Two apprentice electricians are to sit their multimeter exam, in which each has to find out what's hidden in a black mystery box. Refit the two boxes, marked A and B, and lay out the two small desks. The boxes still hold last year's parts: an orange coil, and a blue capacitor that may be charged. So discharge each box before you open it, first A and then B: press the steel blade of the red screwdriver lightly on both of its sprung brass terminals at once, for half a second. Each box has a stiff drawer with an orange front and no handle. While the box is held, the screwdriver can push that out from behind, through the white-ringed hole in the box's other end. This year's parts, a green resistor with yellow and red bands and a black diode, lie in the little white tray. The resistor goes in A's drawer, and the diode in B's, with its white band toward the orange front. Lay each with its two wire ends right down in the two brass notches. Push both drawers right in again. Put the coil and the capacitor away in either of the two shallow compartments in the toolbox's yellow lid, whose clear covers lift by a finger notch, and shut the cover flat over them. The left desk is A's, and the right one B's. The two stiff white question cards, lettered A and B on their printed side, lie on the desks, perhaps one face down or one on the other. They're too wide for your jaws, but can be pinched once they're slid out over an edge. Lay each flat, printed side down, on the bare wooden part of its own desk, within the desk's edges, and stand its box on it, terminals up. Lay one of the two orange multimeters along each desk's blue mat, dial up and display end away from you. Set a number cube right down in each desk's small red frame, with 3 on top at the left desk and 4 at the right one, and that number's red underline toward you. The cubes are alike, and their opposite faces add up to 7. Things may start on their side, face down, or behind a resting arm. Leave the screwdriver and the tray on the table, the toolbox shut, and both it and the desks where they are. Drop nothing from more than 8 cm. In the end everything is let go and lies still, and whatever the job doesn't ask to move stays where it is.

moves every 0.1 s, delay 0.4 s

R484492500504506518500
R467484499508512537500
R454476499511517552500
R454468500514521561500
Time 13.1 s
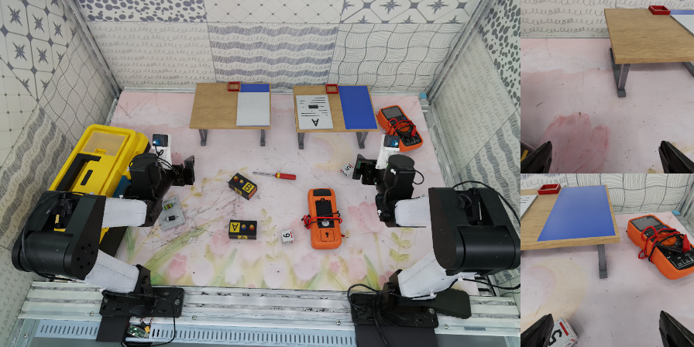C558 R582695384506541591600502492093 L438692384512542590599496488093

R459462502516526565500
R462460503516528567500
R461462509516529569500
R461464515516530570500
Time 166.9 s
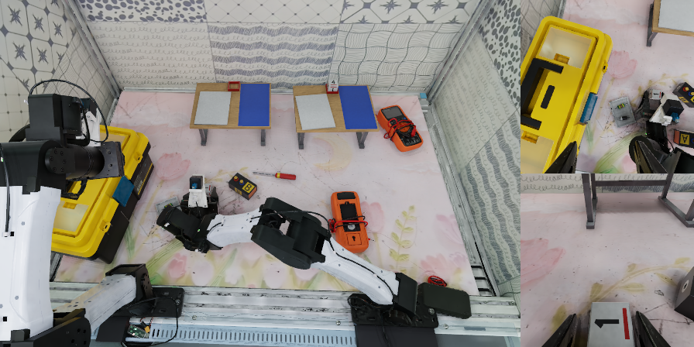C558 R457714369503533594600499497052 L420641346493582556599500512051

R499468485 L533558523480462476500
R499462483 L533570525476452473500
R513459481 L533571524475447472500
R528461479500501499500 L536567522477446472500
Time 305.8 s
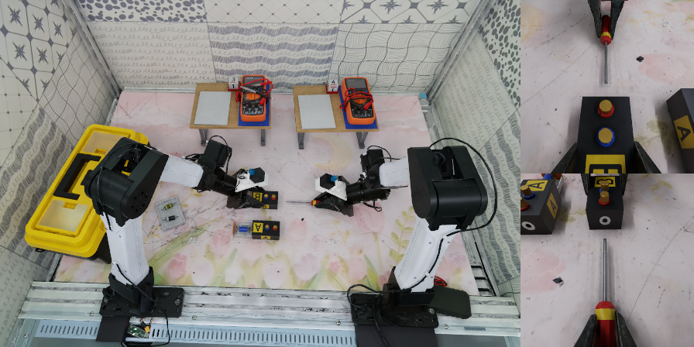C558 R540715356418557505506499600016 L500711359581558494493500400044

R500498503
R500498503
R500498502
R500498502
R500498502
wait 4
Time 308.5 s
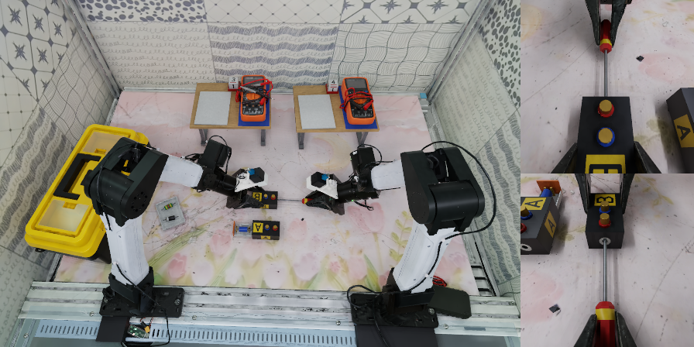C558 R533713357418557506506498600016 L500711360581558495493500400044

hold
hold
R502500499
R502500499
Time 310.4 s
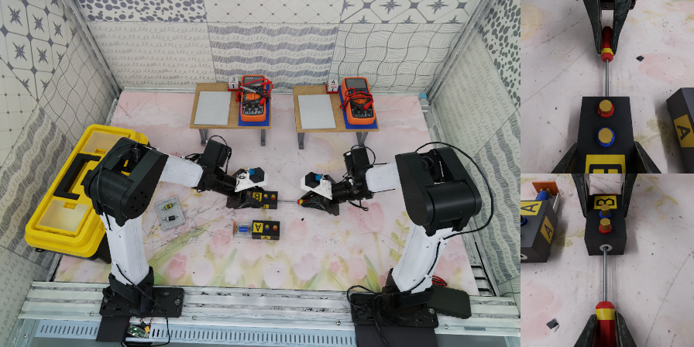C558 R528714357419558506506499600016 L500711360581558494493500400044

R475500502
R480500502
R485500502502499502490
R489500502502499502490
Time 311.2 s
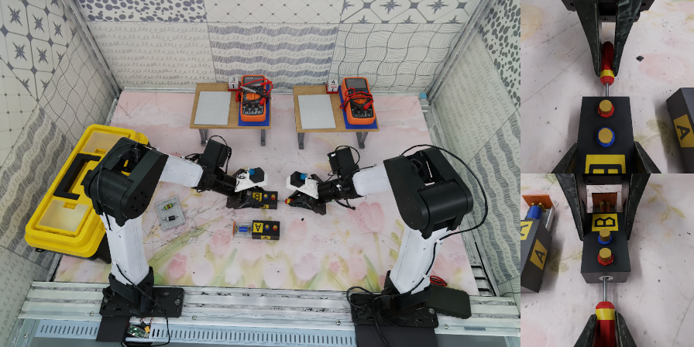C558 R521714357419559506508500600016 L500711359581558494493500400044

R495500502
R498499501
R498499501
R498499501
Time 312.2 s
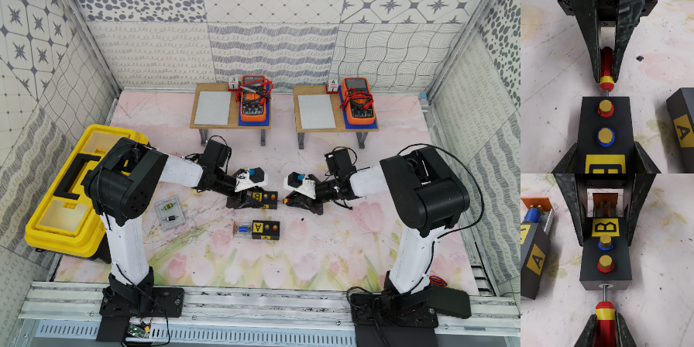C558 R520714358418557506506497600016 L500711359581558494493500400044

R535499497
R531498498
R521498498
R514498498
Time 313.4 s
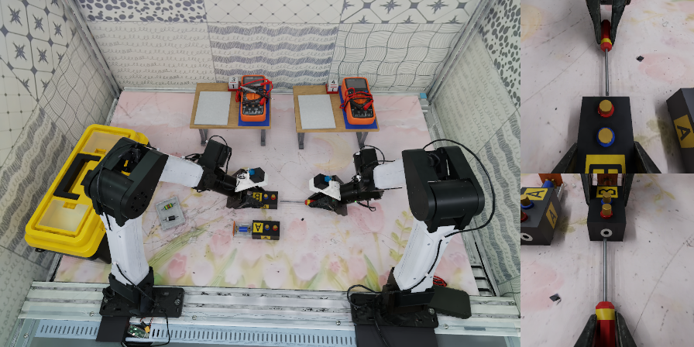C558 R536714357418557506505497600016 L500711359581558495493500400044

R500498501
hold
hold
R500498501
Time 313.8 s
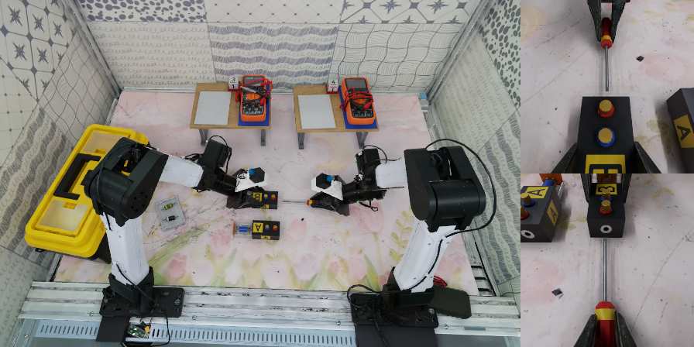C558 R537714357418557505505498600016 L500711359581558495493500400044

hold
hold
hold
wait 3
R503485500 L500500500499500500522
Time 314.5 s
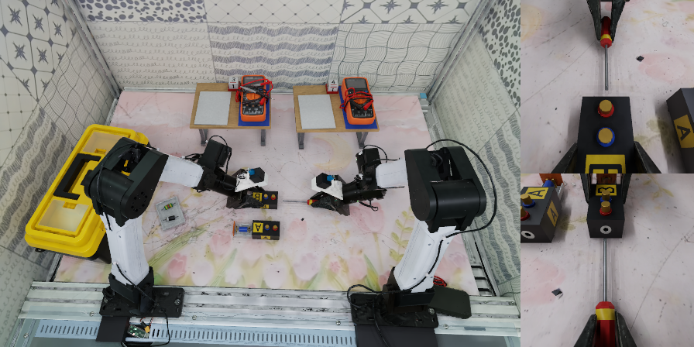C558 R537714357418557505505498600016 L500711359581558495493500400044

R507469500500501500490 L500500500500500500522
R506468524500507500490 L500500500500500500520
R504477547499512500490 L502495501
R499496565496517499490 L504492503501502496500
R498510574494520499490 L504492503501502496500
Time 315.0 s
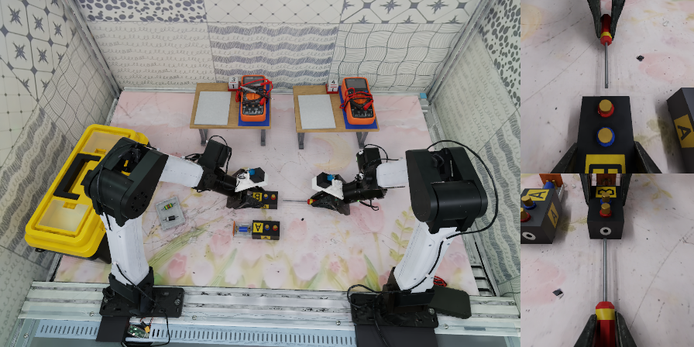C558 R538710357418557506506497600016 L499712359580560495494499400064

R499527558493518498490 L499481504501501496500
R501536541494514497490 L495471505501500496500
R502537522496509497490 L492461505501500497500
R501535514498506497490 L490452506502500497500
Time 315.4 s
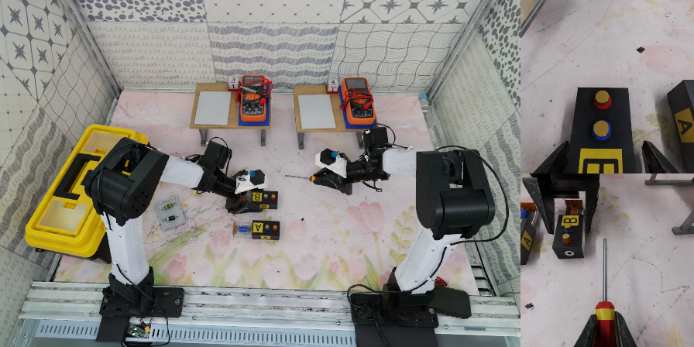C558 R538702374418555518518495598016 L499713359579561495494499400064

R501529510500504497490 L483450505502493498500
R501527508501503496490 L475455501500486500500
R501523505500502496490 L465463496496477502500
R501521502499502496490 L459471495494470504500
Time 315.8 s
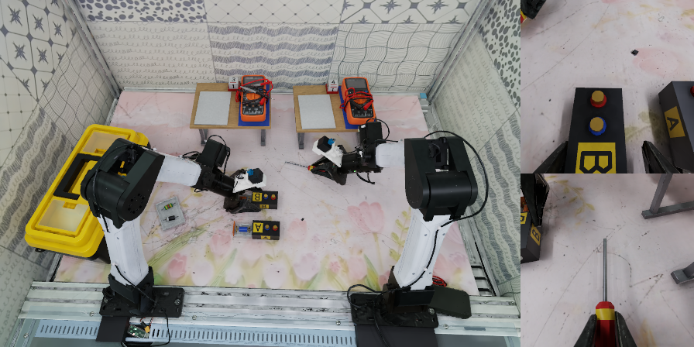C558 R539710383420555523528500596016 L497705359580560494494498400064

R501518501498502496490 L455475497492465505500
R501517500498502496490 L454475499492462506500
R501518500498502496490 L451474501492459506500
R501517500498502496490 L448474500491457507500
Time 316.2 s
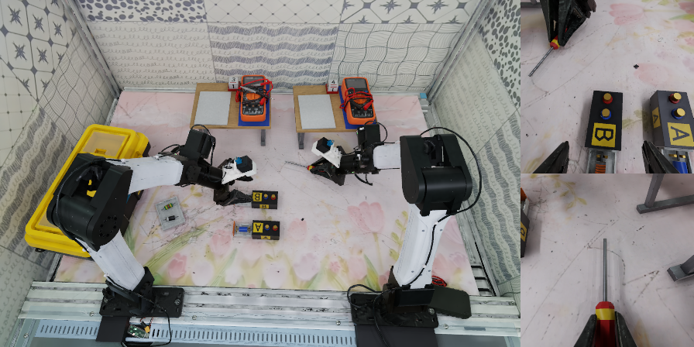C558 R539712385420555525528498596016 L489694358579560507510498400064

R500516499498501497521 L439473497489451508500
R499510498499501498521 L431473495488446508500
R499505498499500499518 L422472491487440509500
R500503498 L417469490486437510500
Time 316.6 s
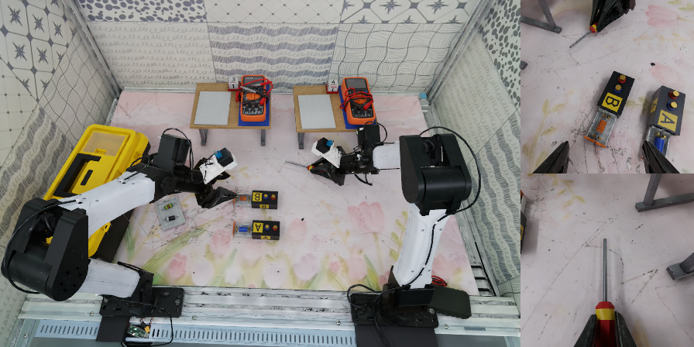C558 R539714385421556525530498596017 L474683357567566533548495412064

L422468492488441509500
L427471492490445508500
L440481490491455507500
L450485489493463506500
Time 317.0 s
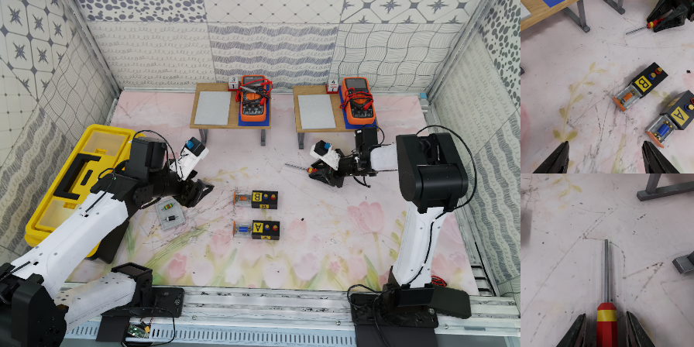C558 R539716385422558525530498595036 L454673355538575554586494449064

L466489492497475505500
L477492496499484504500
L485493499501490502500
L489491501503492502500
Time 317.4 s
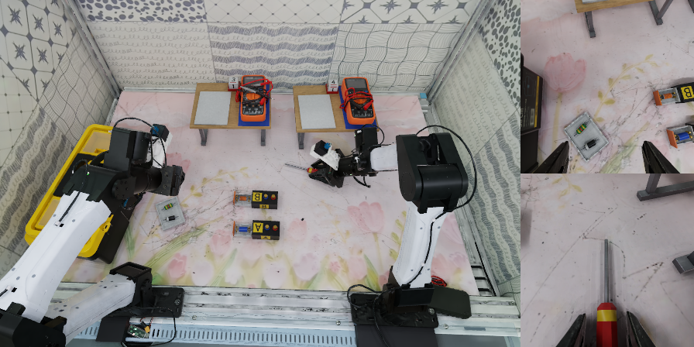C558 R539716385422558525530498595036 L440667353511582556599497485064

L490489503504494501500
L491488504505494501500
L493489504504496501500
L496492503504497500500
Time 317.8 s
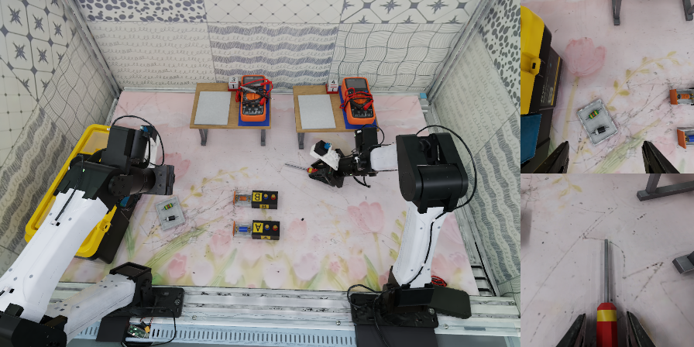C558 R539716385422558525530498595036 L437668352505584554600499492064

L498495501
L499498501
hold
hold
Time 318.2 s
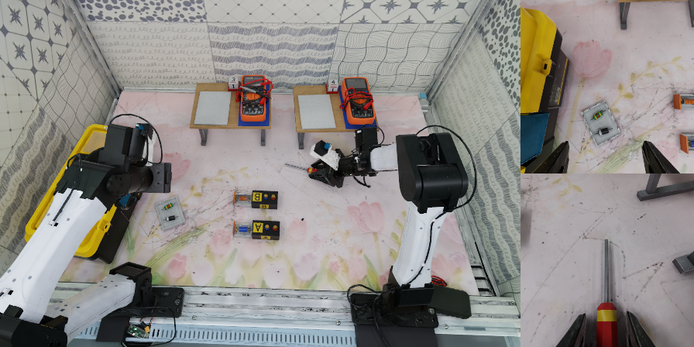C558 R539716385422557525530499595036 L435666353502583556600500496064

hold
hold
hold
L501502500
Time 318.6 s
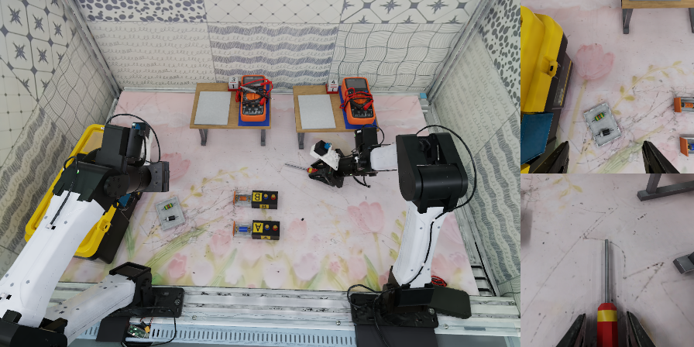C558 R539716385422557525530499595036 L435665353502582557600500497064

L501502500
L501502499
L501502499
L501502499
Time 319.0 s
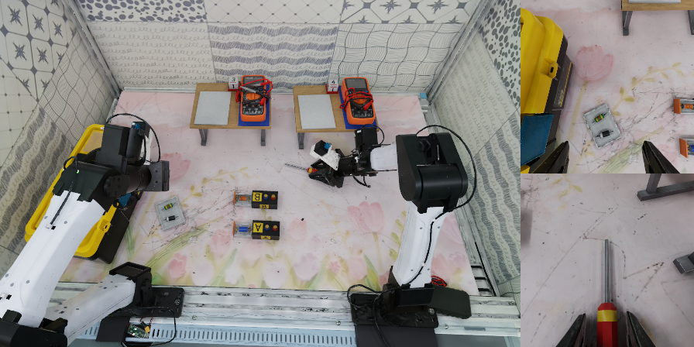C558 R539716385422557525530499595036 L435665353502581558600500497064

L500503499
L500502499
L501502499
L501502499
L500502499
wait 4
R505489499 L487497507498490493473
R511478499 L474493514497481486473
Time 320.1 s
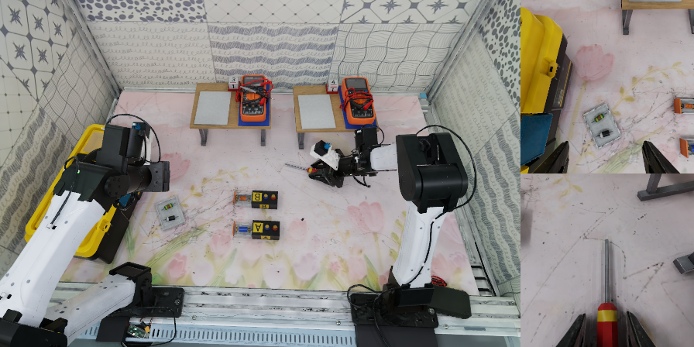C558 R539716385422557525530499595036 L435665353502582558600500497064

R515467496500503499500 L461488522497471479485
R519456495501507499500 L460480526499467474500
R521448491502515498500 L459477528499463470500
R521446487501522497500 L457478529498460467500
R523449484499528497500 L456480529498458464500
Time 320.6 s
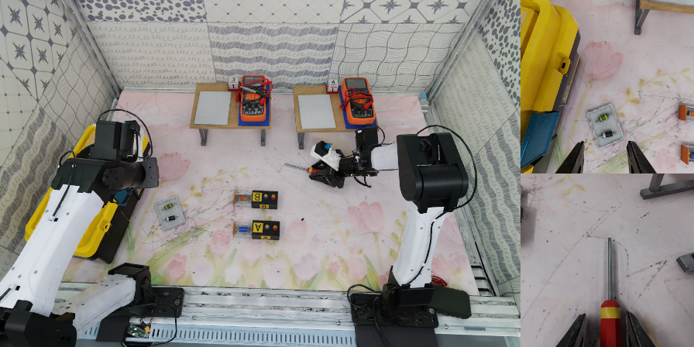C558 R542714382423560522530503595036 L424666358498584553597489521039

R525451488499531496500 L456482528497456463500
R526452490499533496500 L459488525497458464500
R526453489498534496500 L462493524497459464500
R529453485497537496500 L474505516497468471500
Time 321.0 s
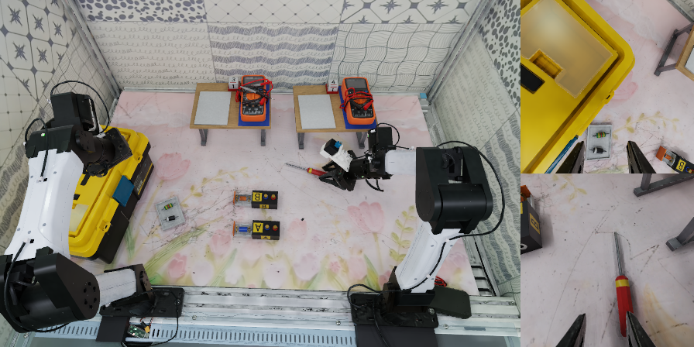C558 R547704374430564531544505590036 L408661368500586551576467555039

R530454481495539496500 L485513511497476478500
R535451473493544496500 L498513504498486485500
R538449467492548495500 L501508503500492491500
R541449464492549495500 L501504502501495495500
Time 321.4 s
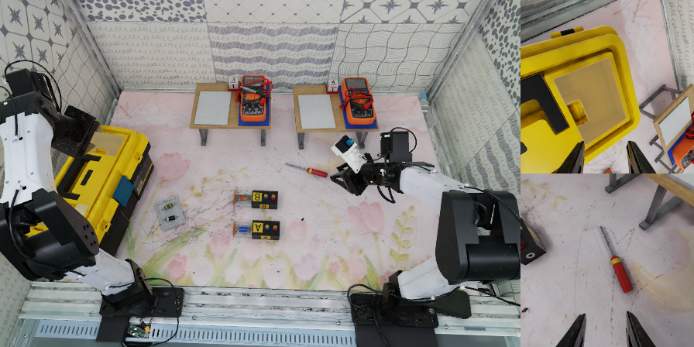C558 R555690367449570550573504569036 L392660377506587549530452582039

R542447466493549494500 L501503501500497497500
R537455473495543496500 L501501501500498498500
R531465477496536497500
R522477485499525498500
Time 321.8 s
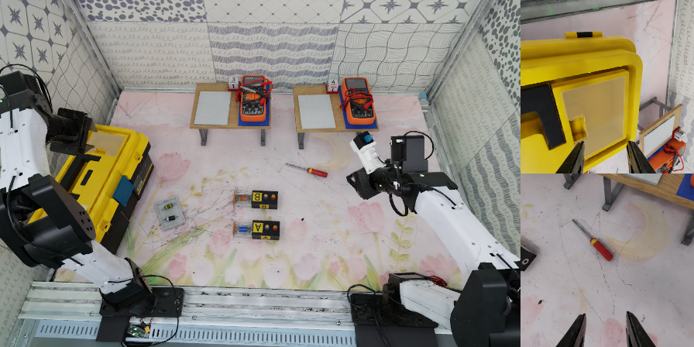C558 R563679357473578557592503539036 L391663378509587549519451585039

R514481493503516499500
R508481500507510501500
R504479505509506502500
R501477508511504502500
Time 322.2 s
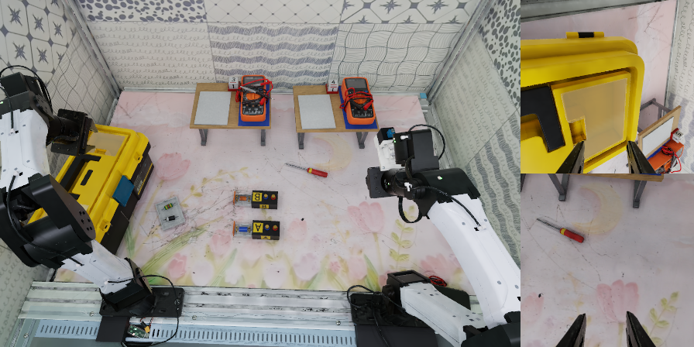C558 R570671349497585553600499507036 L391663378509587549518450585039

R500476509511504502500
R500478509511503502500
R499484508508502502500
R499492506505501501500
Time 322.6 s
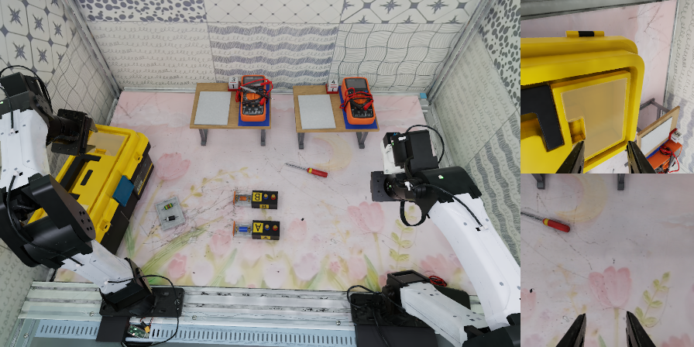C558 R572672346502587550600497501036 L392663378509587549517450585038

R499497504
R499499503
hold
hold
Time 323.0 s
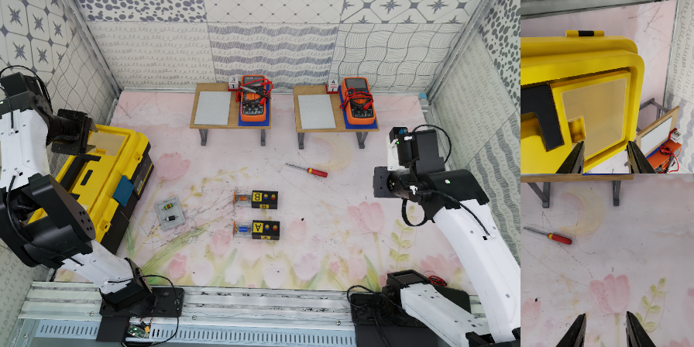C558 R572667348502582557600499498036 L392663378509587549517450585038

hold
hold
hold
hold
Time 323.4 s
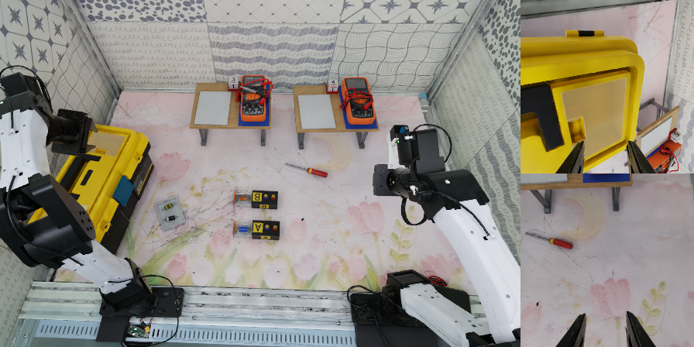C558 R572666349502581558600499498036 L392663378509587549516450585038

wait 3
L503504503500501500500
L506509505500502499500
L505513505
L504516506
L502514506
L501511506
L500509505
L500508505
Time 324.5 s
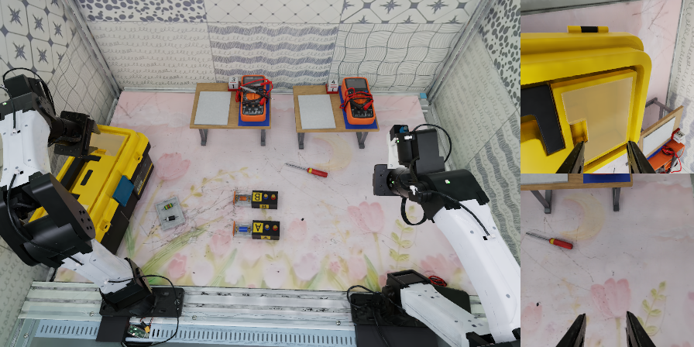C558 R572666349502581558600499498036 L393667378511588547517452586038

L500504504
L500502503
L500501502
L500501502
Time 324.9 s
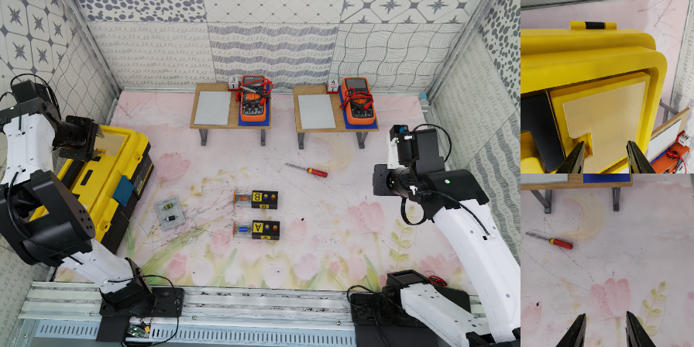C558 R572666349502581558600499498036 L393670379511587547517451586038

L500501504
L501501505
L501501506
L501501507
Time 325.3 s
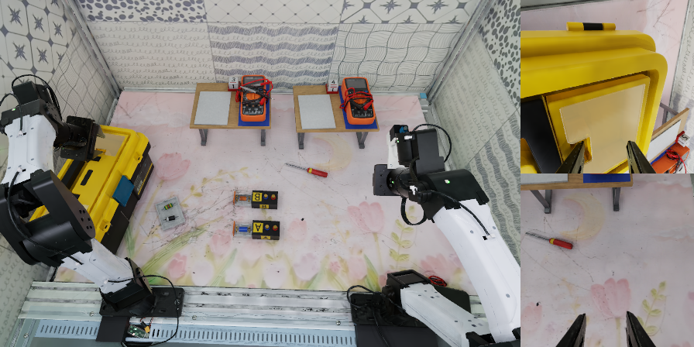C558 R572666349502581558600499498036 L393670379511587548517451585038

L499501506
L498499504
L498497503
L498497503
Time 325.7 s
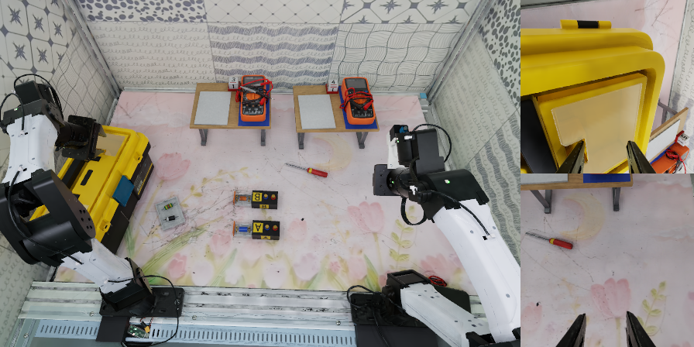C558 R572666349502581558600499498036 L394671380512587548517451585038

L498497503
L498497503
L498497503
L498498503
L498497503
L498497503
L498497503
L498497503
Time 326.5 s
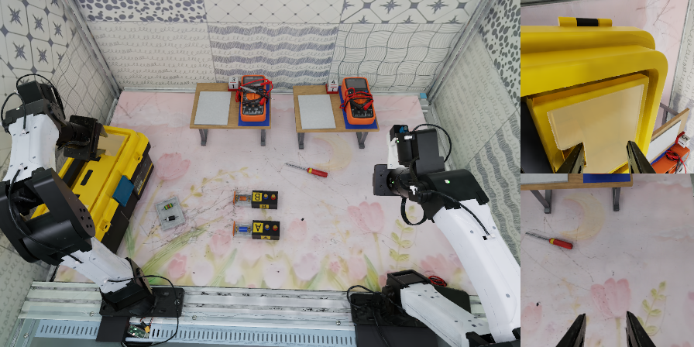C558 R572666349502581558600499498036 L394671381511587548517451586038

L498497503
L498497503
L498497503
L498498503
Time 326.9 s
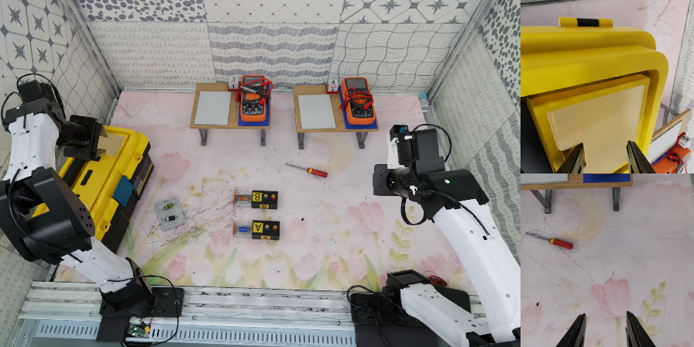C558 R572666349502581558600499498036 L393671381511587547517452586038

L498498503
L498498503
L498498503
L499498503
L499498502
L499498502
L499498502
L498498502
L499498502
L498495501
L496492500
L497490501
L499488501
L502488502
L504489501
L504490500
L504490501
L504490502
L504493502497500498500
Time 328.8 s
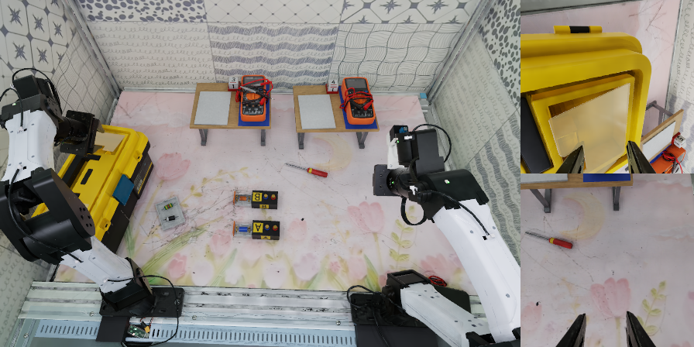C558 R572666349502581558600499498036 L393667382509586550517449585038

L502499491494499497500
L500503479492499496500
L501507469490499495500
L502508463490499495500
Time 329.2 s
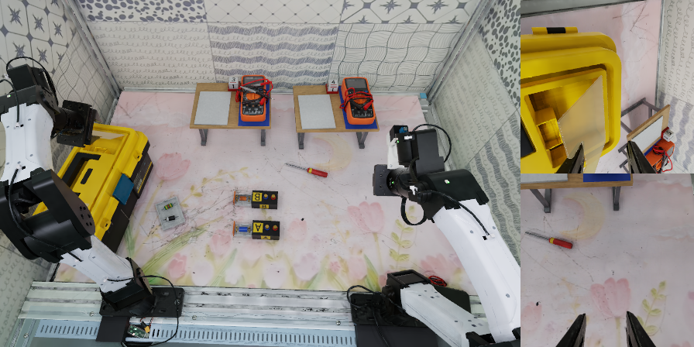C558 R572666349502581558600499498036 L393660386509583555519445581038

L506507458490500495500
L510505455490501495500
L513508459490501494500
L514512466489502493500
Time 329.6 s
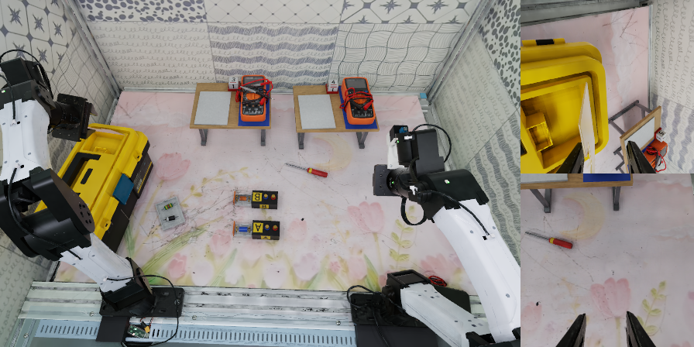C558 R572666349502581558600499498036 L390658386507583556519444581038

L516517472489502492500
L516518474489502492500
L515517475489501492500
L515517475489501492500
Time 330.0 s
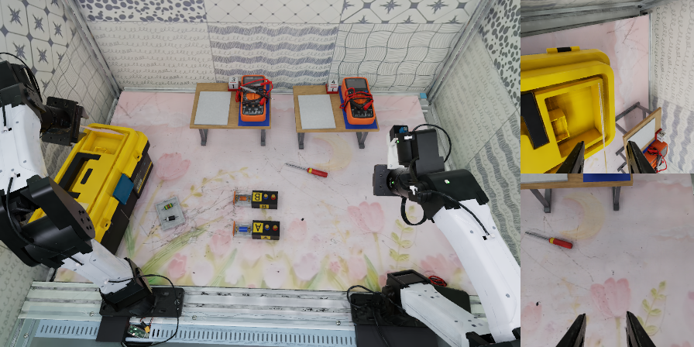C558 R572666349502581558600499498036 L388655382505582557519443580038

L513514477490501493500
L511510481492500495500
L509505486494500496500
L507503490496500497500
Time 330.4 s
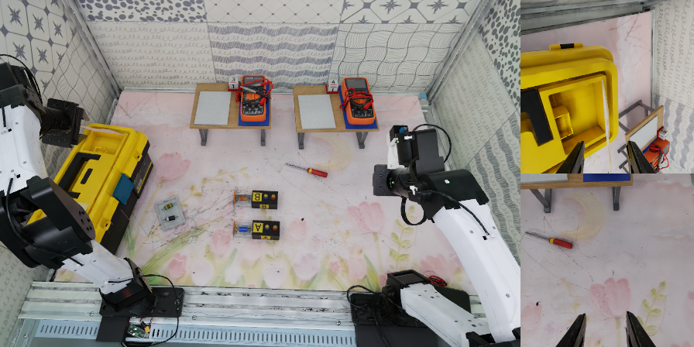C558 R572666349502581558600499498036 L389657380507583555519445581038

L504502494
L502502498
hold
hold
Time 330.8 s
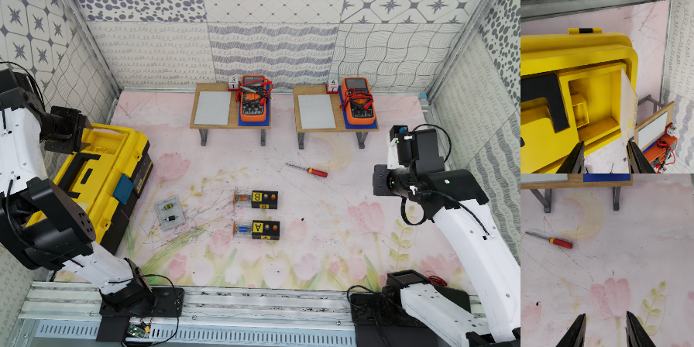C558 R572666349502581558600499498036 L392659376511586550517449584038

hold
L505498505
L511496510
L514494513
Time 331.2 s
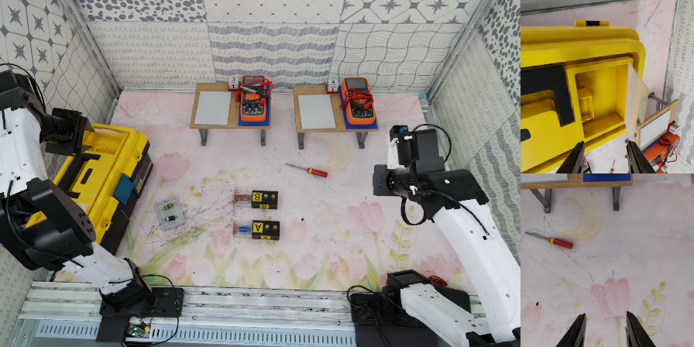C558 R572666349502581558600499498036 L392659375512587548517450585038

L515492515
L512491516
L510491517501498502500
L506497516
L502503517500497501500
L498509517500497501500
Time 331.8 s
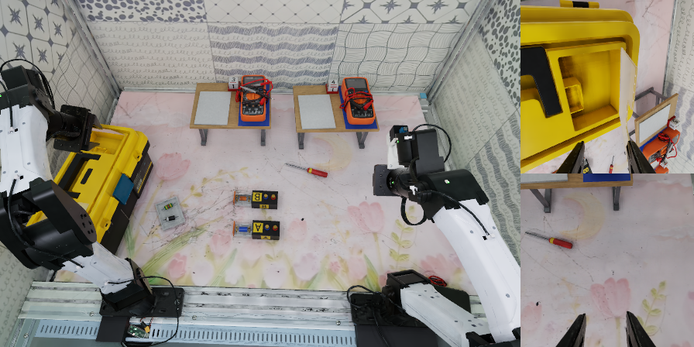C558 R572666349502581558600499498036 L399657378513587548519450585038

L497512519500497501500
L497506524
L499501527
L499499531
